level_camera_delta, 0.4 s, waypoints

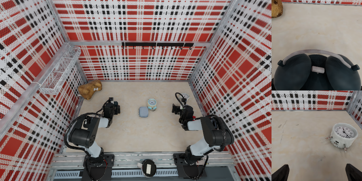R 387 808 520, 6 36 93, 100 -4 -5, 92. L -183 833 516, -1 53 85, 100 0 1, 91. Camera 888, 1 77 64, 100 -2 0

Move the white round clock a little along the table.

R500500500 L492444439483503504501
